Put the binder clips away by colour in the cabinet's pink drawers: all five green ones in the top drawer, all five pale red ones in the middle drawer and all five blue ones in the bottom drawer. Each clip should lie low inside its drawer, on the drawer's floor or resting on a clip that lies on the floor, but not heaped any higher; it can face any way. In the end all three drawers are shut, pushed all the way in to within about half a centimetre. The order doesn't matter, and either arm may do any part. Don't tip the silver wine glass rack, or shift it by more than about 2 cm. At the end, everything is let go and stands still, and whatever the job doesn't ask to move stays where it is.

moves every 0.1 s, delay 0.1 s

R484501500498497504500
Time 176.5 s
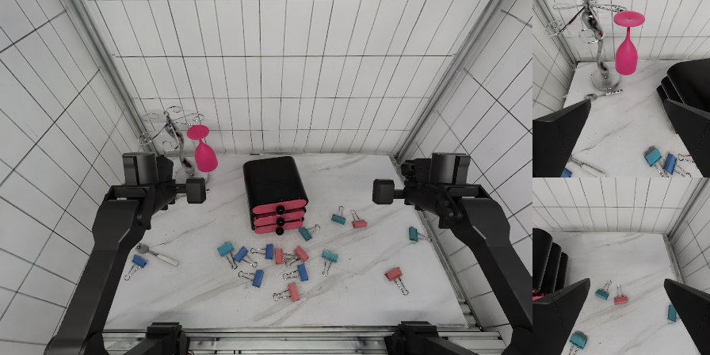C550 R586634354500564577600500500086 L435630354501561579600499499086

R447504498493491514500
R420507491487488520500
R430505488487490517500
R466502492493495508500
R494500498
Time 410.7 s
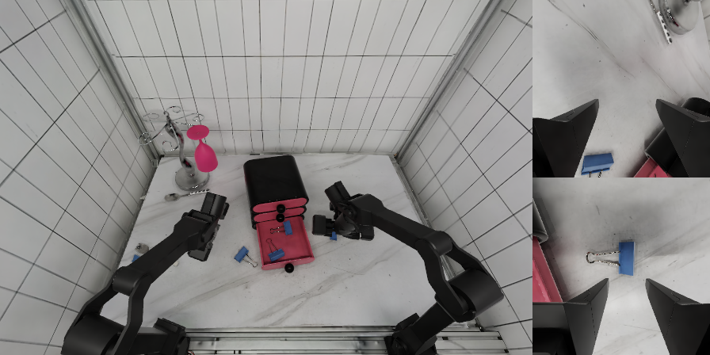C550 R557692343503598521599500488042 L448684347486585551535456583068

R500515501
R500510500
R501509502
R500511502
R500512503
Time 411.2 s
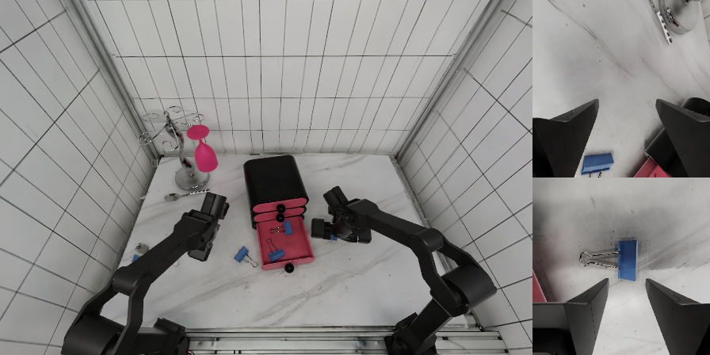C550 R557698344503598521599500488042 L448684347486585551535456583068

R500510503
R500507502
R500507501
R500507501
R500505500
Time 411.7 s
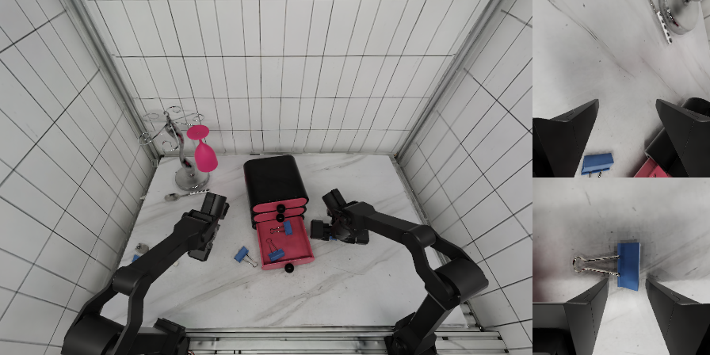C550 R557702345503598521599500487042 L448684347486585551535456583068

R500502500500501500469
R500500500500500500469
R500501500500500499481
R501497499501500500491
R502498498500500500491
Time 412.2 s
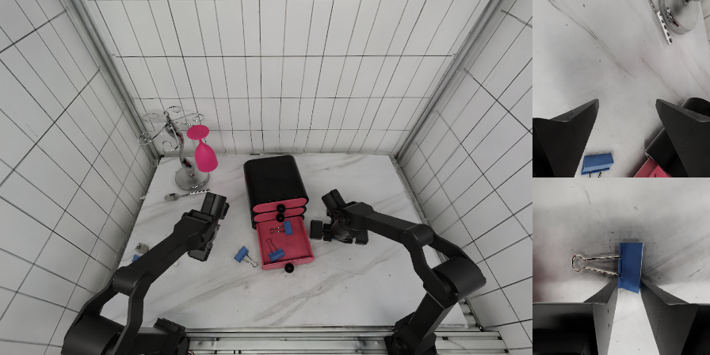C550 R557703345503598521599500488021 L448684347486585551535456583068

R501499499500500500491
R500493501
R501487500
R500484500
R500484500
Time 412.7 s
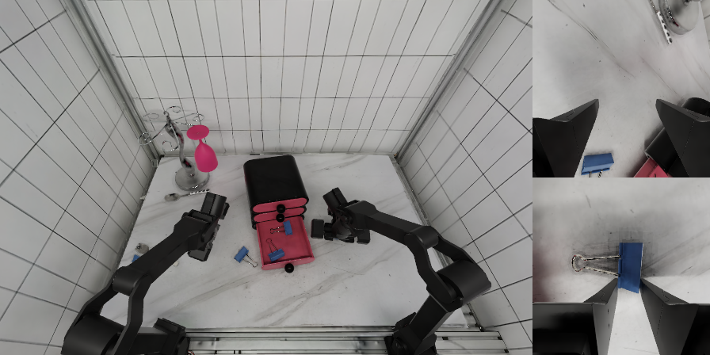C550 R557700345503598521599500487021 L448684347486585551535456583068

R499488500
R500493501
R499498500
hold
hold
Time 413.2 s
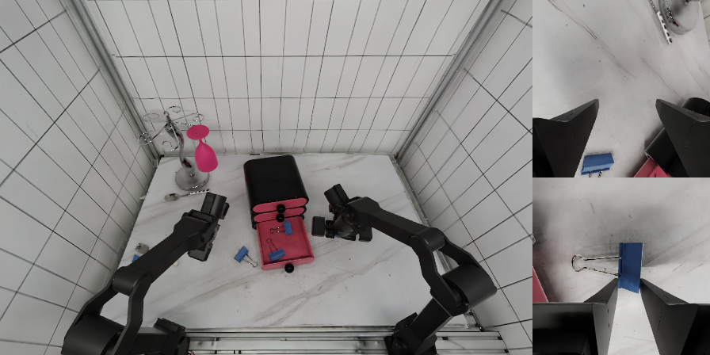C550 R557696345503598521599500487021 L448684347486585551535456583068

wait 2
R494490494499503502490
R481471477497508505490
R471456462495513508490
R477462464495511507490
R490482482497506503490
R498496496
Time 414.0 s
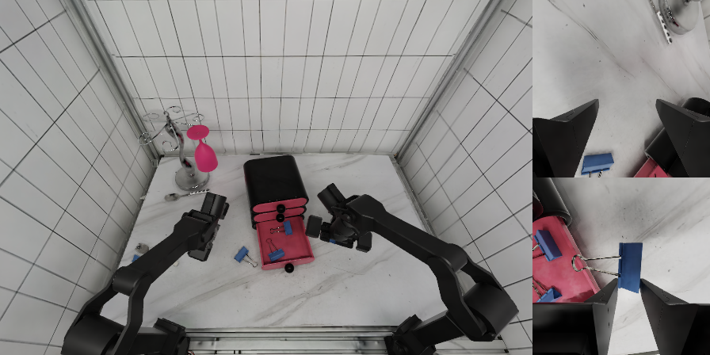C550 R548682333498599516596506473021 L448684347486585551535456583068

hold
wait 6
R492500502
R474502504501502498490
R451505505501505496490
R437509501502506495490
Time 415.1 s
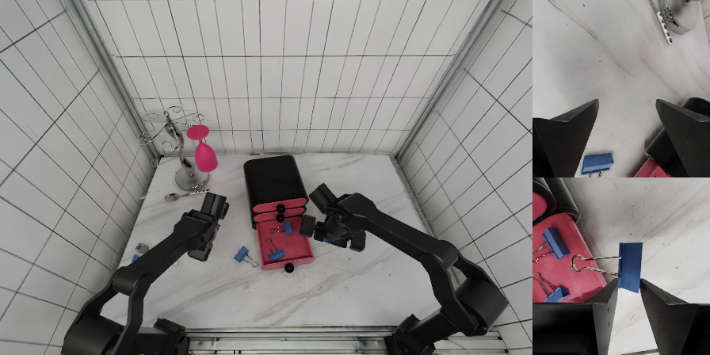C550 R541682333501599516596504471021 L448684347486585551535456583068

R439510497503506495490
R458508495503504497490
R482504498502502499490
R497501500
hold
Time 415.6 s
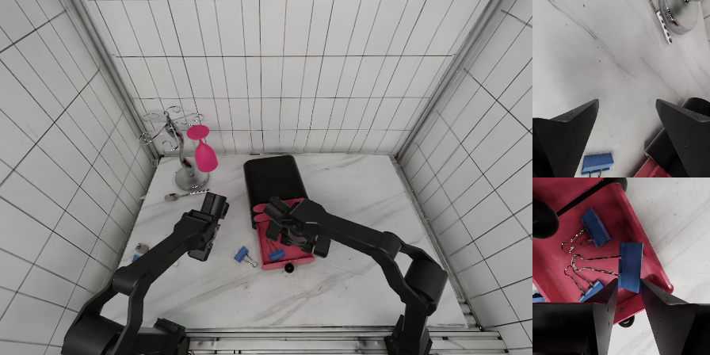C550 R521686332508598520594500465021 L448684347486585551535456583068

hold
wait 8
R500506500
R500512500
R501516500
R501517500
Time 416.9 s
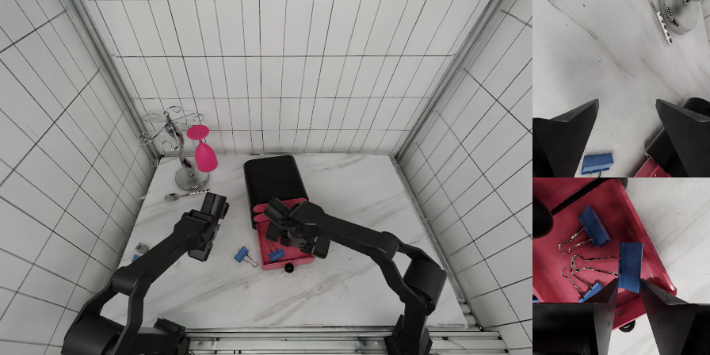C550 R521689332508598520594500465021 L448684347486585551535456583068

R500515501
R500515500
R500515499
R501512499
R500508500
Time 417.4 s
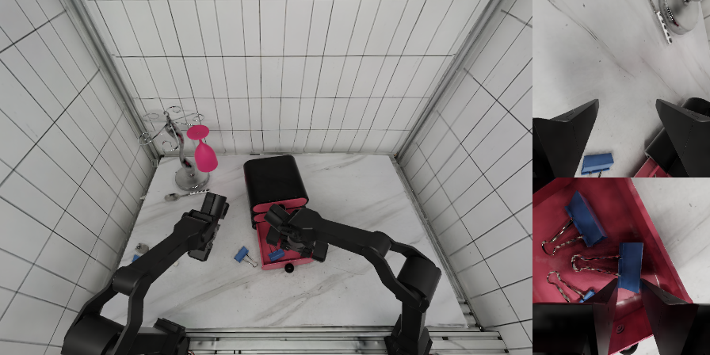C550 R521696332508598520594500465021 L448684347486585551535456583068

R500504500500500500514
R501502500500500499513
R500500500500500500509
hold
R501494499
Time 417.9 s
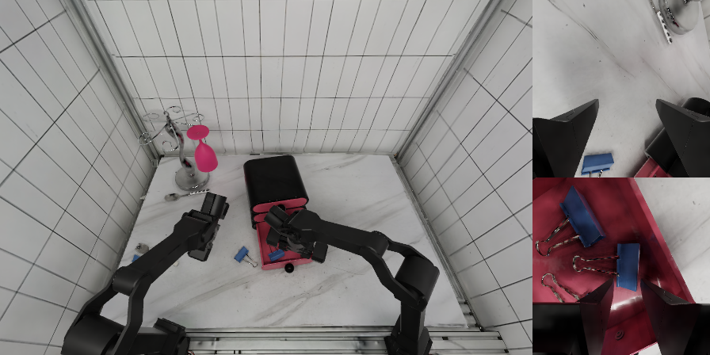C550 R521697332508598520594500465031 L448684347486585551535456583068

R501488499
R500485500
R500485500
R500484499
R500485500
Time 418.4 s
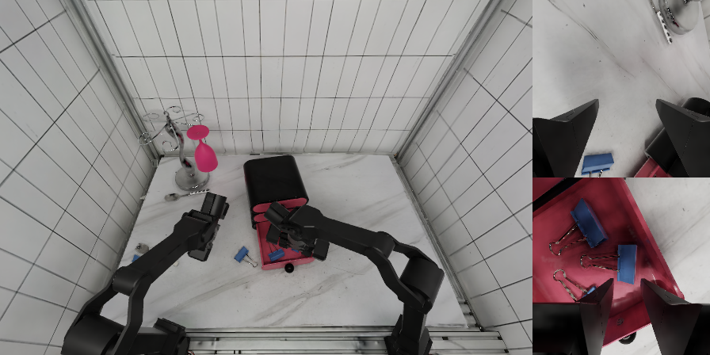C550 R521691332508598520594500465031 L448684347486585551535456583068

R500485500
R500486500
R500488500500500500537
R500488500500500500537
R500492500500500500523
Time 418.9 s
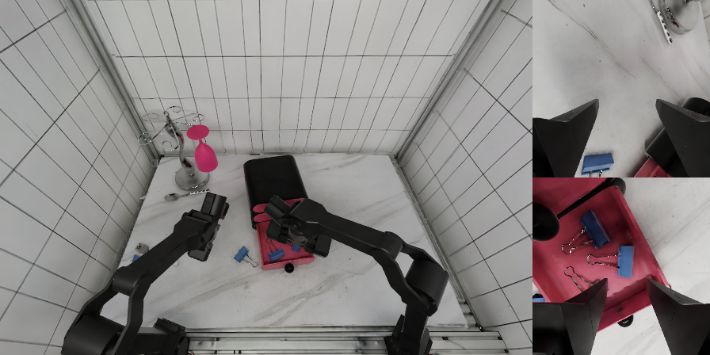C550 R521685332508598520594500465055 L448684347486585551535456583068

R500497500
hold
hold
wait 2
R506500501500501500500
R523498505500507501500
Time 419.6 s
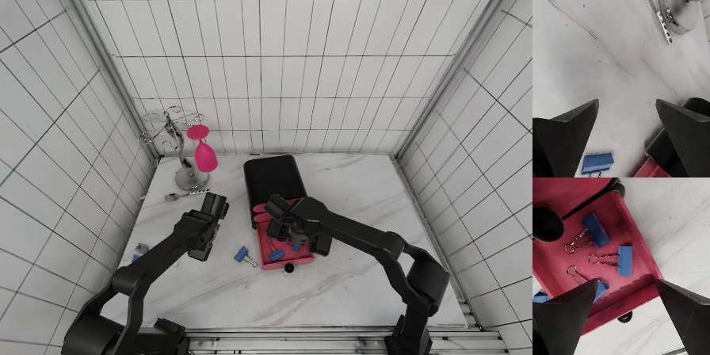C550 R522683332508598520594499465069 L448684347486585551535456583068

R545497507499514501500
R564496506498520501500
R577497500498524502500
R583500491498527502500
R582503481498528502500
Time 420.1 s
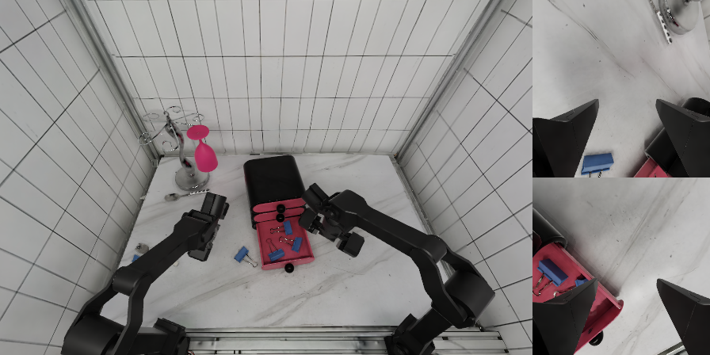C550 R549681334511598515579500439069 L448684347486585551535456583068

R575506474499528503500
R563508469500526503500
R550510469499523502500
R535510473499517502500
R520506483500511501500
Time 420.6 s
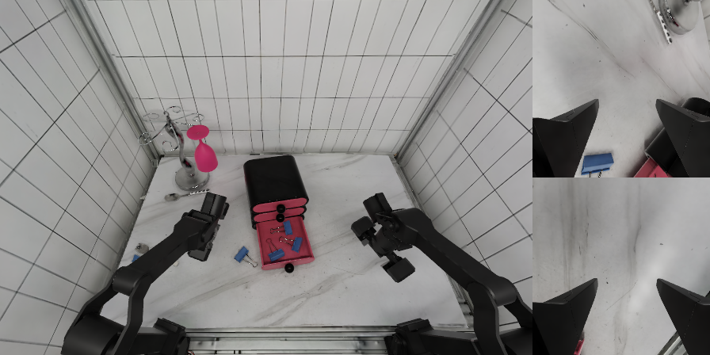C550 R581684321513599508545502411069 L448684347486585551535456583068

R507502493500504501500
hold
hold
hold
hold
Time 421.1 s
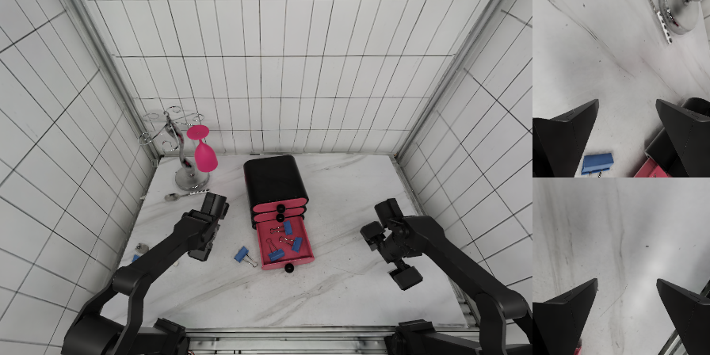C550 R585685318512599507539502408069 L448684347486585551535456583068

hold
L496501501498497500500
L483505502495489499500
L467509503490478499500
L451511502487468498500
L440513497484460498500
L432514491483453499500
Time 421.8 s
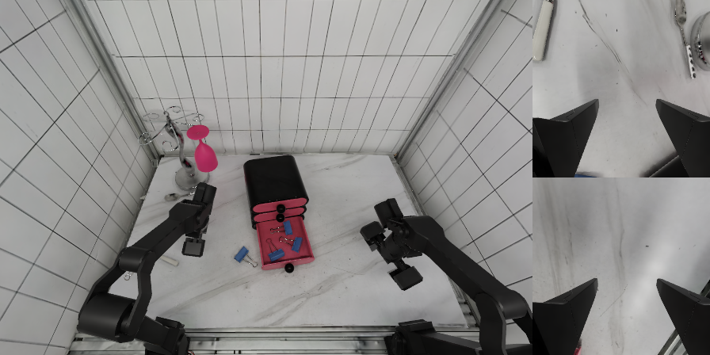C550 R585685318512599507539502408069 L434687347473591531504469595068

L429513483482450501500
L431512477482450501500
L436510471482452502500
L443507468484457503500
L454504469485464503500
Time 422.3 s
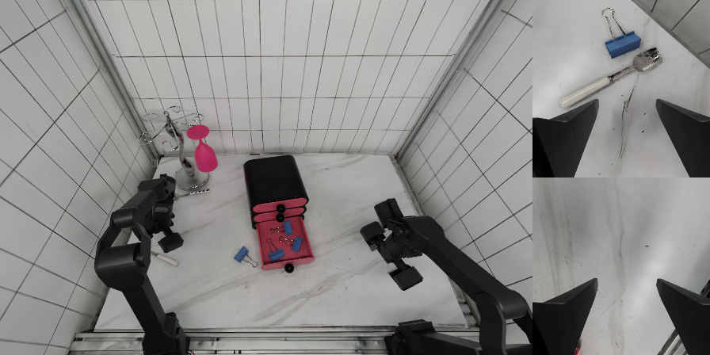C550 R585685317512599507539502408069 L401693337468591475430494571068

L467503475488473503500
L481502485493483502500
L493501493497493501500
hold
hold
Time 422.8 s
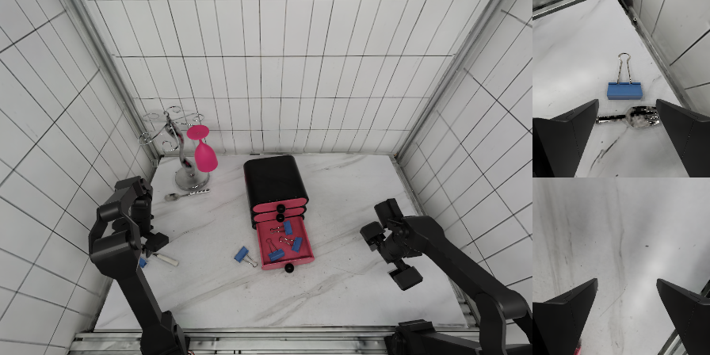C550 R585685317512599507539502408069 L389694328477585454410499544068

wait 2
L499506497
L498510495
L497513493
L496511494
L497510494
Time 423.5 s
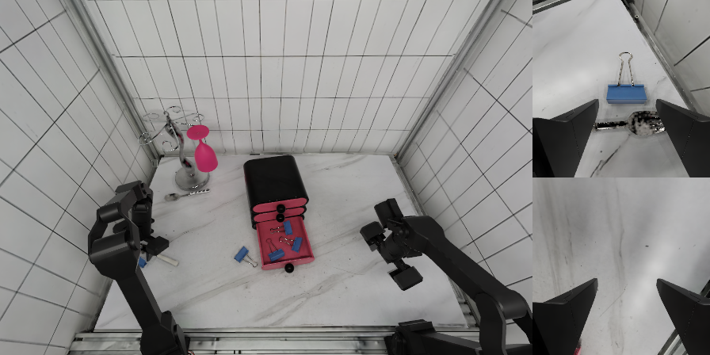C550 R585685317512599507539502408069 L389698326477585453410499544068

L498509495
L499507496
L498506497
L498506496
L498504498
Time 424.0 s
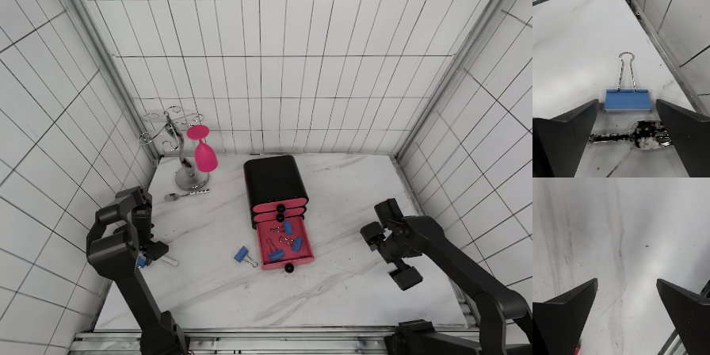C550 R585685317512599507539502408069 L388701324477585454410499544068

L500502498500500500469
L500501498499500500469
L500501498499500500481
L500501500500500499491
L500501500500500500491
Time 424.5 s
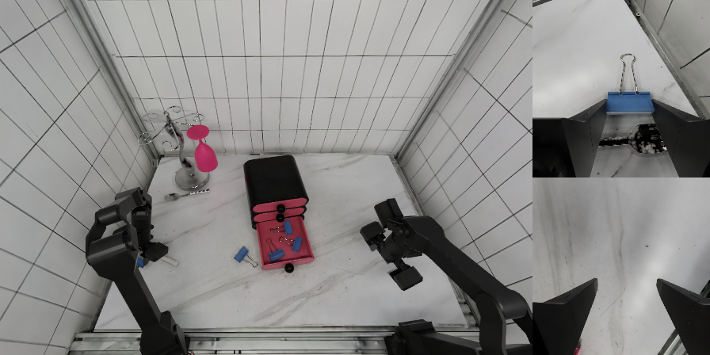C550 R585685317512599507539502408069 L388702323476585453410499544046

L500501500500500500491
L501495499
L501489499
L500485501
L499483500
L499487500
L500493500
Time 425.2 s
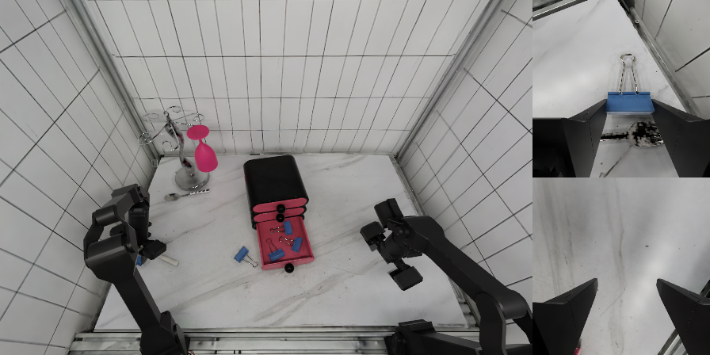C550 R585685317512599507539502408069 L388697323477585453410500544046

L500497500
hold
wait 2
L503498503501501500490
L510496509502506500490
L522493516503512499490
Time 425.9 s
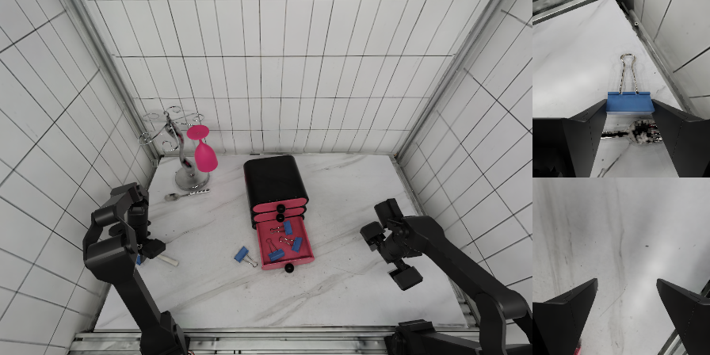C550 R585685317512599507539502408069 L388695324476586454411499545046

L535491523505518498490
L547488526506523498490
L557486526507528497490
L566484524508532497490
L573483518508534496490
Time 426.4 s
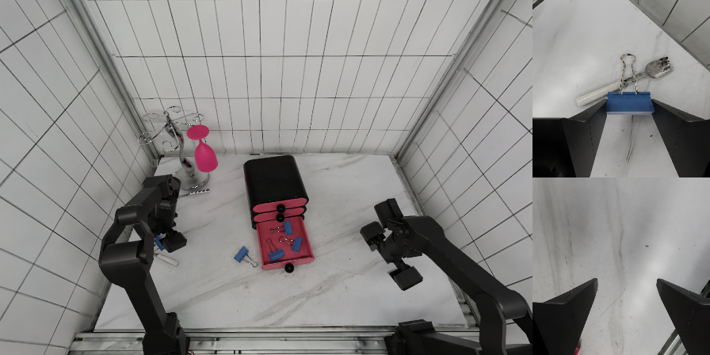C550 R585685317512599507539502408069 L409690336465590474434496575046

L577482512508536495490
L580482504508537495490
L579483495507537495490
L576483487507536495490
L569484481506533494490
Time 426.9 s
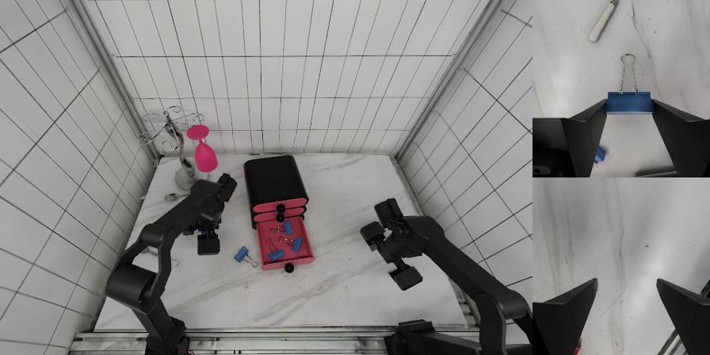C550 R584685318512599507539502408069 L448681339468594508490488599046

L561485477505531495490
L552487476504527495490
L541490477504522496490
L529492481503516497490
L516495488502510498490
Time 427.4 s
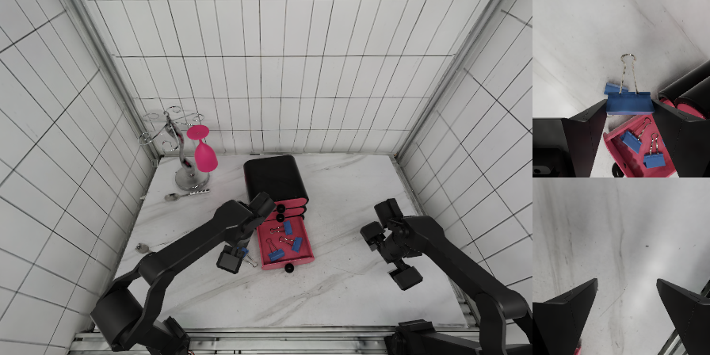C550 R584685318512599507539502408069 L474675329485595527534479592046

L506498495500504499490
hold
hold
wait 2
L504500502500502501490
L513500508499506504490
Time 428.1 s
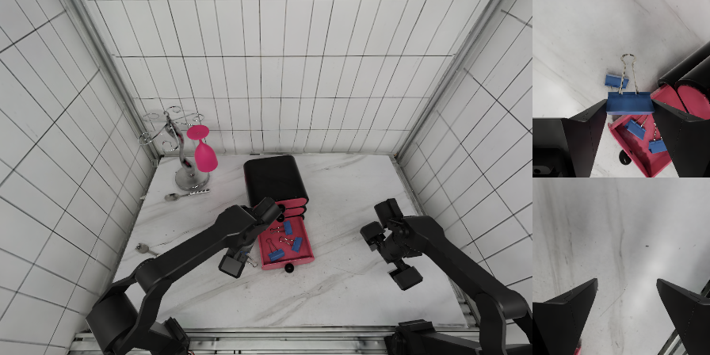C550 R584685318512599507539502408069 L477674327488595529540478589046

L525502515499512508490
L535506519498516511490
L542511519498519514490
L545515517498519514490
L541517512498518512490
